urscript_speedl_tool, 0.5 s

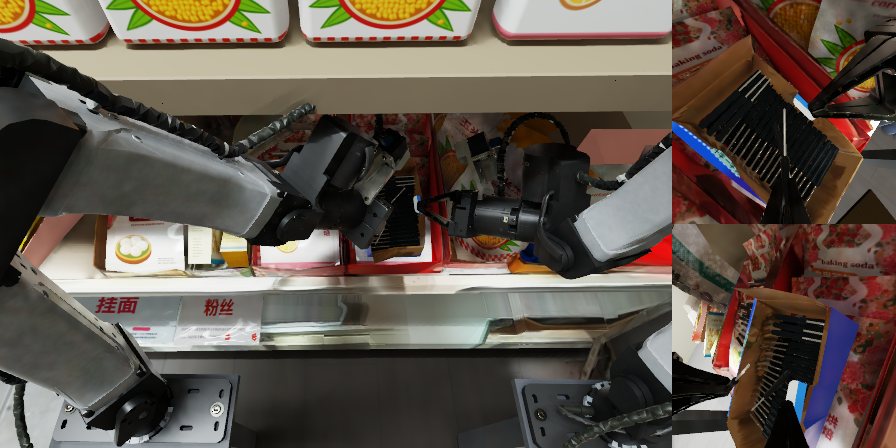R 136 501 347, -78 43 46, 62 64 45, 0. L 61 485 327, 55 72 42, 67 -8 -73, 5. Camera 595, -1 85 53, 100 1 0

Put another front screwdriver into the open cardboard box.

speedl(in_tool([0.001, 0.001, 0.001, 0.00, 0.00, 0.00]), a=5) # right
rq_move(255) # right
speedl(in_tool([0.008, 0.018, 0.048, 0.21, -0.05, -0.13]), a=5) # left
rq_move(252) # left
